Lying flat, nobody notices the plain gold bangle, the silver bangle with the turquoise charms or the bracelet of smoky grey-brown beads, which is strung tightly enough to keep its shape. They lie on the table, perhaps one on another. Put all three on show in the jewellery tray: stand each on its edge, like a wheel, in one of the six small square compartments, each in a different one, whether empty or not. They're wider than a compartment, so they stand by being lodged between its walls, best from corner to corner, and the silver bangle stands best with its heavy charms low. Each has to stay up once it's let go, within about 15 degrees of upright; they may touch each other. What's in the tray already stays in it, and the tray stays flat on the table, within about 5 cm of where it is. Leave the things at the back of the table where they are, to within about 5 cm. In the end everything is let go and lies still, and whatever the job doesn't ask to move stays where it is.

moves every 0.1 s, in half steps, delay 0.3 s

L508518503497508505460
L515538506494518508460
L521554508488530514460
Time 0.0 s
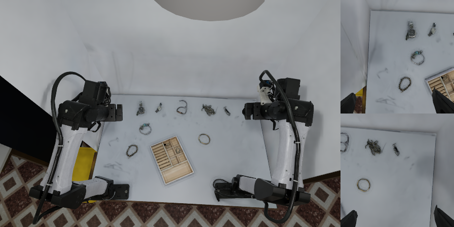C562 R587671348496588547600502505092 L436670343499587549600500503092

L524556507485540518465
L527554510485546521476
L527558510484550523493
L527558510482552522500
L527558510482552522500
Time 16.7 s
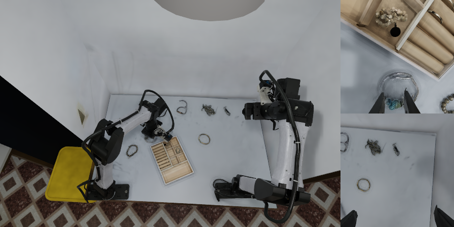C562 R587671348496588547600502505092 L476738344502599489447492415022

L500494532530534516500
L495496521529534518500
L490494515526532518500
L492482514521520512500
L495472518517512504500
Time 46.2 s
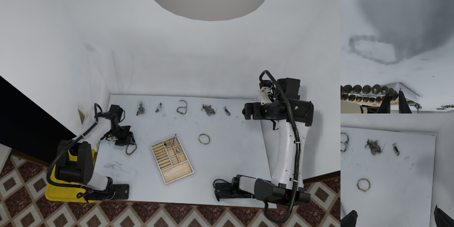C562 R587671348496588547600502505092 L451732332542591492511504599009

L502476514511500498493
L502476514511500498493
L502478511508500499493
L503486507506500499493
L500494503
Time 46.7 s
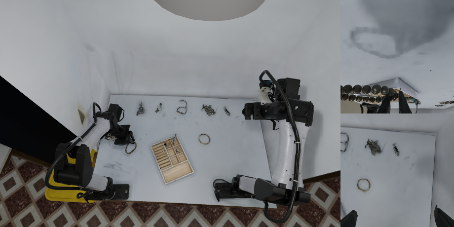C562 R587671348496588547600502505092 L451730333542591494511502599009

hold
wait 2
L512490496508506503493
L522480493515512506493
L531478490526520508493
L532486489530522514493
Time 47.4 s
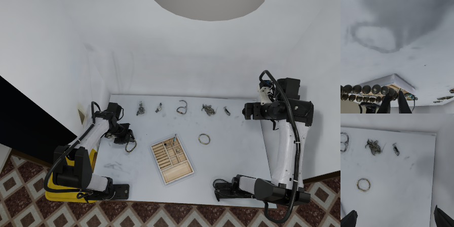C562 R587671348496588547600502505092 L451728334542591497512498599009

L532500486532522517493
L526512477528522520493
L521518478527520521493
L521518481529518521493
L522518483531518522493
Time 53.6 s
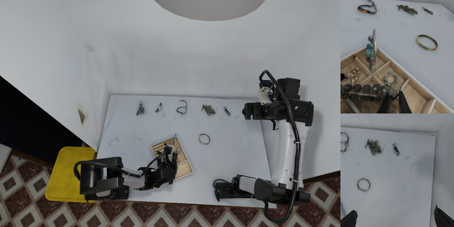C562 R587671348496588547600502505092 L506735320547544577588477459008

L504496501
L503496500
L503496500
L503496500
L503496500
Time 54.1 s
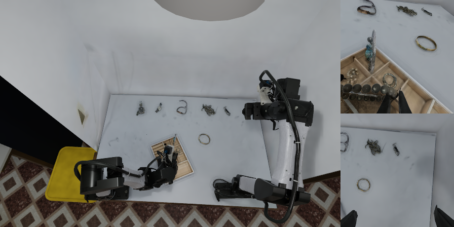C562 R587671348496588547600502505092 L506735320547543577588477459008

L503496500
L503496500
L503496500
L503496500
L502496501
L502496501
hold
hold
L502496501
L502498501
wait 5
L502500501
L503504500497500500493
L503508500495500504493
L503510500495500504493
L501508498
L501508498
L501508498
L501508498
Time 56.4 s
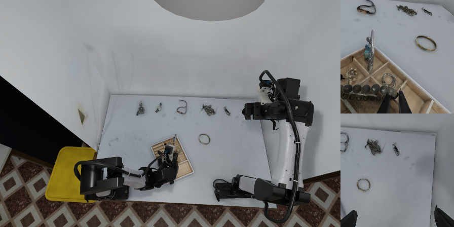C562 R587671348496588547600502505092 L507735320547544577588476459009

L501508498
L501508498
L501506498
L500506497
L500506497
L498504499
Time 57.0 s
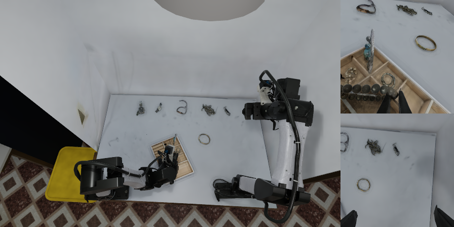C562 R587671348496588547600502505092 L507735320547544576588476459009

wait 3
L500502500499500502514
L498500499499500502514
L494492491500500500510
L490480486
L486464478
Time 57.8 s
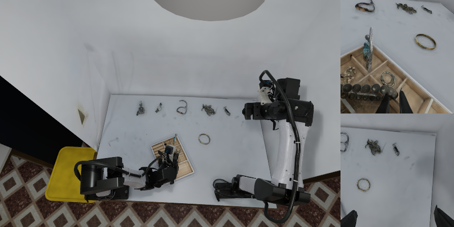C562 R587671348496588547600502505092 L507736319547545576588477459016

L481446472502498494500
L480428473503496492500
L479416478504496491500
L488430489505494489500
L500446500505494486500
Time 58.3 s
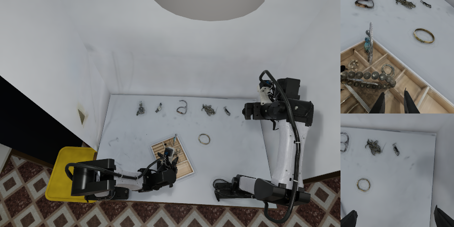C562 R587671348496588547600502505092 L505733315547549574588479458021

L500470503504494491500
L498480503503496495500
L498478503503496495500
L498478503505496493500
L500480503505498493500
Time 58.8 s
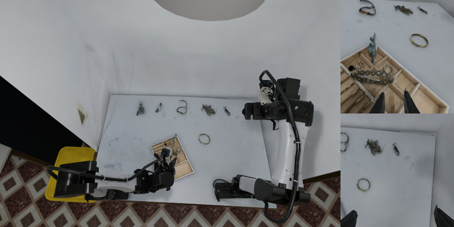C562 R587671348496588547600502505092 L503726313547548574588477458021

L502486501
L502494501
hold
hold
hold
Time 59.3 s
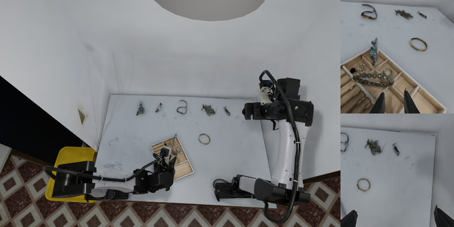C562 R587671348496588547600502505092 L503724313547546575588476459021

hold
hold
R483524500493506503460 L472490498
R466548503487514508460 L445478498
R454570502478524511460 L419478497
R456572500474532513470 L406494497
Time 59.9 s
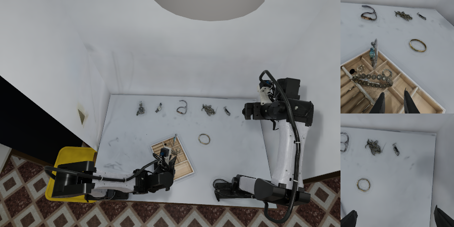C562 R586671348496588547600502505082 L503723313548545576588475459021

R470556501479532509482 L425512499499500509500
R470560504476534510500 L458520500499500509500
R465566505473536510500 L480528501498500510500
R470558504477530508500 L482534502498500513500
R469562502474532509500 L482532502496500512500
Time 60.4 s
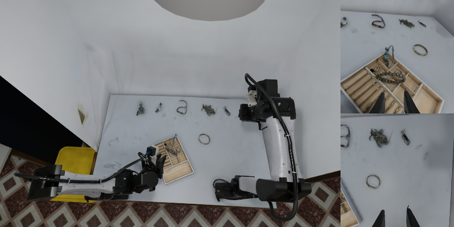C562 R577682348493593535599510495024 L491715312550542576587472459021

R463564503474536509500 L484532501496500512500
R469556502478530507500 L484530501498500510500
R464562502474532509500 L490524500497502508500
R460564501473532510500 L493518500498502506500
R463556501476526510500 L498510499
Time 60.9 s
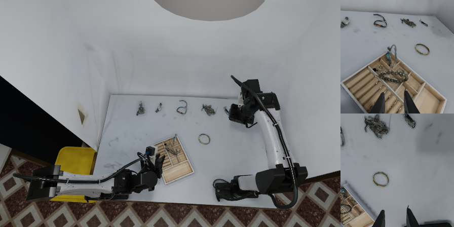C562 R570694349491597520596514476024 L489716312549543576587474459021

R460562498473528510500 L501506498
R452566498472532515500
R458558497476526513500
R453562494472528512500
R449564496472530515500
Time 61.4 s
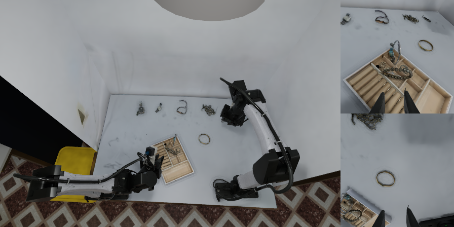C562 R563704350489599507590513458024 L488718312548545575588476459021

R455556495475526512500
R455562490471528514500
R449564493470530515500
R456556493474526513500
R454558489472526512500
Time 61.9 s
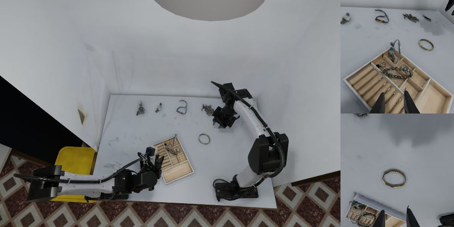C562 R556716350482598495580511442024 L488719312548546575588476458021

R455552490474526513500
R455556490472524512500
R468542487477518508500
R472536488483514507500
R475530490487510505500
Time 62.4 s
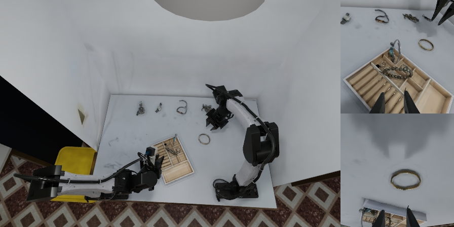C562 R548726351473595485569508428024 L488719312548546575588476458021

R475534490487508505500
R478534487488506504500
R480530486488506504500
R482526487488506504500
R484528488489506502500
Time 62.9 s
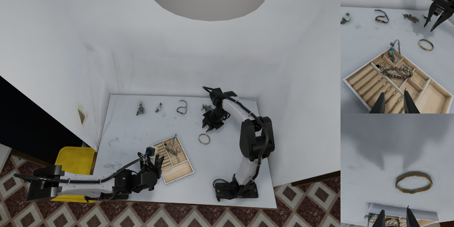C562 R544732352468593480563505422024 L488719312548546575588476458021

R484528488489504502500
R485524487489504502500
R488520486492502501500
R489514488493502503500
R492512487493500503500
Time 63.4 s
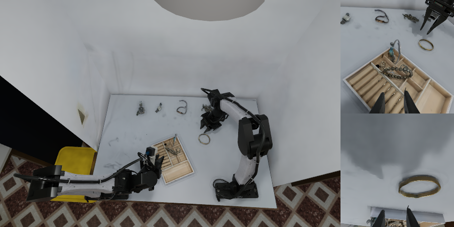C562 R542735352467592478560503420024 L488719312548546575588476458021

R494512488494500501500
R494512488494500501500
R495510489
R496506492
R498504496
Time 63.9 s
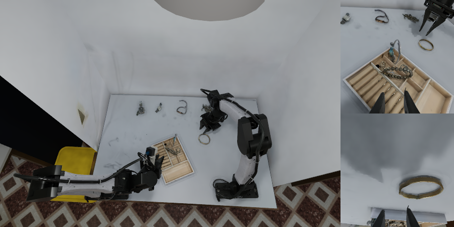C562 R541736351466591477559502420024 L488719312548546575588476458021

R498502499
hold
hold
hold
R498504496
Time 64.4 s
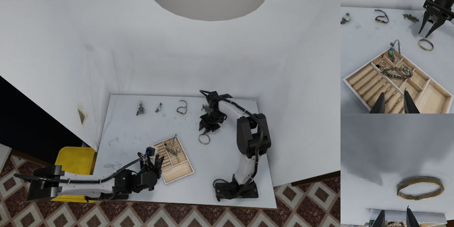C562 R541737350465591476559501419024 L488719312548546575588476458021

R497508490
R493510485498502499500
R494510484500504500500
R494510488
R495508489502506501500
R496498495
R497496498
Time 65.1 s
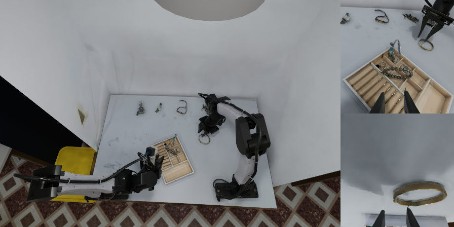C562 R540741347466590475559500419024 L488719312548546575588476458021

R497496505
R498496506
R498498506
R499502504
R499504504
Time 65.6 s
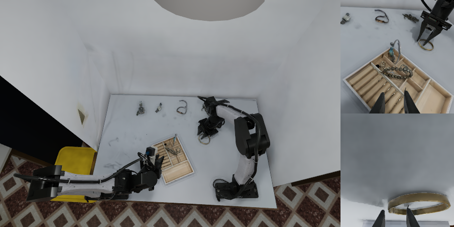C562 R539743346465590475557499418024 L488719312548546575588476458021

R500506503
R500504503
hold
hold
hold
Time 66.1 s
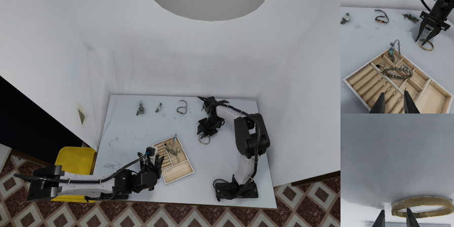C562 R539744347465591477557501418024 L488719312548546575588476458021

hold
R500502500500500500477
R500502500500500500477
R502502501501500498494
R503502500
R504502501
R503502500
